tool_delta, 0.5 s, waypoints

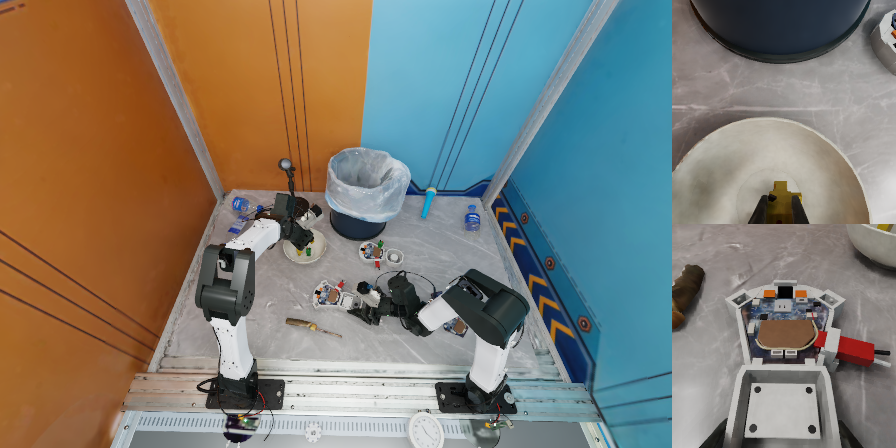R 66 847 371, -86 44 27, 30 1 95, 54. L -81 776 579, 45 80 40, 67 0 -75, 12. Camera 865, 1 77 64, 100 -1 0

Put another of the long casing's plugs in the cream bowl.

R481496499500493504459 L521470507502512497488
